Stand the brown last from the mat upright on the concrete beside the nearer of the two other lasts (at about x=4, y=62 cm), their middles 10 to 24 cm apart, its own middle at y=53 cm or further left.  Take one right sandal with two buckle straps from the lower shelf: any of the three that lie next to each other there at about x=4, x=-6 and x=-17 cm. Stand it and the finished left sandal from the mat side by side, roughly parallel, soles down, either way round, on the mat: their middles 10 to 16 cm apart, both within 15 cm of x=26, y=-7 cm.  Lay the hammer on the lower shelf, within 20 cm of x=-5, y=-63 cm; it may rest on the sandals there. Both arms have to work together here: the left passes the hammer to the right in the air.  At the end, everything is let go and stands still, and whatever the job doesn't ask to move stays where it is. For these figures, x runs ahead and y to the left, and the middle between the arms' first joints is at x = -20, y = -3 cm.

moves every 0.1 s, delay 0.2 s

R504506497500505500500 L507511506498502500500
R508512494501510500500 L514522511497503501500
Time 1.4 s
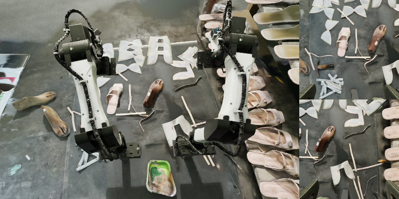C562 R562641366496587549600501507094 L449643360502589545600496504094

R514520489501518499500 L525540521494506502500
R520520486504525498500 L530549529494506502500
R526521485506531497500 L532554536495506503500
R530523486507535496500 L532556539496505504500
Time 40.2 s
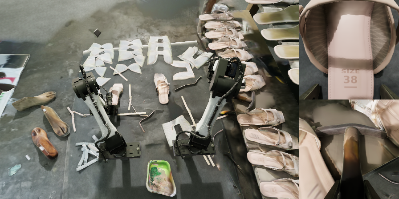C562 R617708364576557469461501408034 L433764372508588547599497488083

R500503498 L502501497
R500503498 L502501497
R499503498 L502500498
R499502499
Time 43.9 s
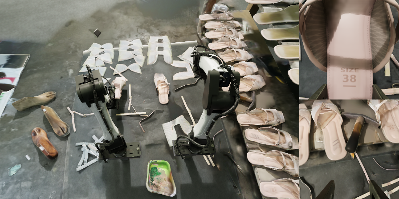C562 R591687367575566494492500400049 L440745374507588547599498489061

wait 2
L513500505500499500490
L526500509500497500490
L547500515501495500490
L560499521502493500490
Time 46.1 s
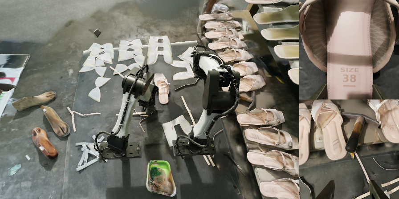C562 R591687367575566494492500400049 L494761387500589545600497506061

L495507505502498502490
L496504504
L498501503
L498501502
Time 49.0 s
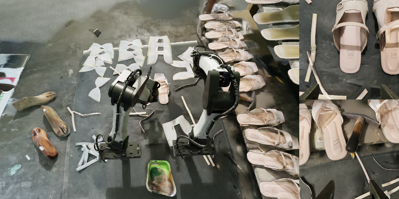C562 R591687368575566494492500400049 L493737380497587549600498509084

L501495493
L500496496
L500498498
L500500498
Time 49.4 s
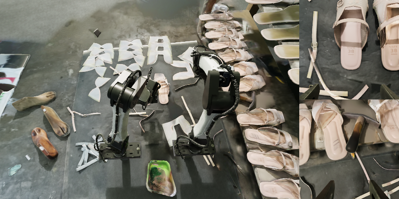C562 R591687368575566494492500400049 L493736378497587548600499508084

hold
hold
hold
hold
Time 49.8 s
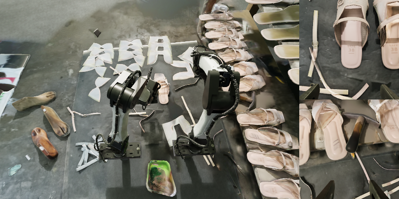C562 R591687368575566494492500400049 L493736377497588548600499508084

hold
hold
hold
hold
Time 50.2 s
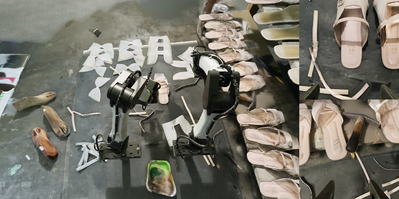C562 R591687368575566494492500400049 L493736377497588548600499508084

hold
hold
hold
hold
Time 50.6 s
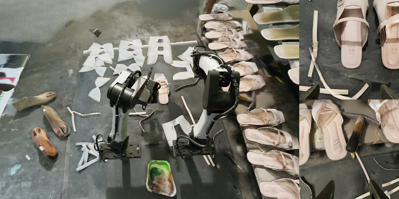C562 R591687368575566494492500400049 L493736377497588548600499508084

hold
hold
hold
hold
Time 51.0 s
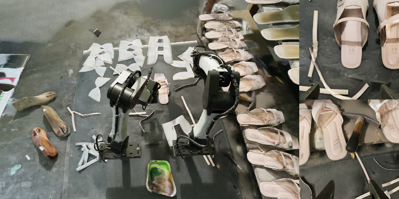C562 R591687368575566494492500400049 L493736377497588548600499508084

done
